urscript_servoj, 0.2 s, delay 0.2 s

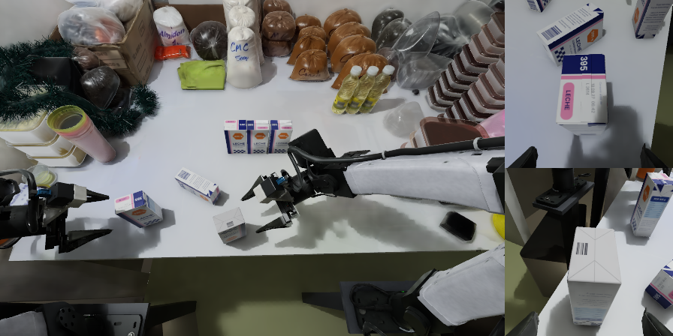R joints 34 102 48 -8 -65 -63, 208 -23 98, -30 88 -36, 94 34 5, 75. L joints 34 87 47 -66 50 113, 223 309 110, 25 -74 -62, -96 -29 -4, 76. Camera 55 -7 563, 50 -4 -86, -7 -100 0
servoj([0.5930, 1.7850, 0.8292, -0.1353, -1.1372, -1.0994]) # right
rq_move(46) # right
servoj([0.6011, 1.5118, 0.8170, -1.1579, 0.8803, 1.9708]) # left
rq_move(44) # left

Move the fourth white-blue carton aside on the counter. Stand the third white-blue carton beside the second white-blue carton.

servoj([0.7268, 1.8679, 0.7768, 0.2113, -1.0447, -0.8024]) # right
rq_move(43) # right
servoj([0.3896, 1.4982, 0.6716, -0.7869, 0.9211, 1.6146]) # left
rq_move(43) # left
